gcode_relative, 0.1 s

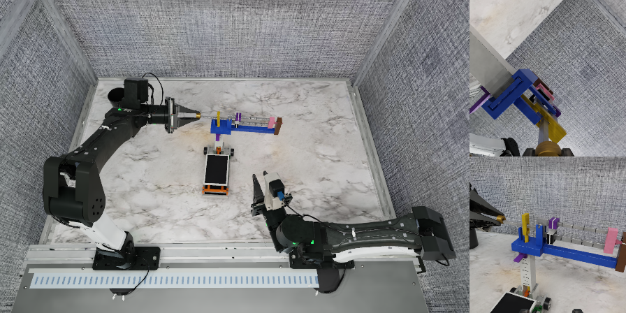R 165 -97 251, 96 29 2, 29 -96 -1, 28. L 383 89 232, 20 -93 -30, 71 -7 70, 18. Camera -144 -15 923, 48 -2 -87, -1 -100 2

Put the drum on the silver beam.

T1 G91 G1 X0.0 Y0.0 Z0.0 A0.0 B0.0 C0.0 S27.7
T2 G91 G1 X-0.3 Y-0.3 Z-0.3 A0.0 B0.0 C0.0 S0.0
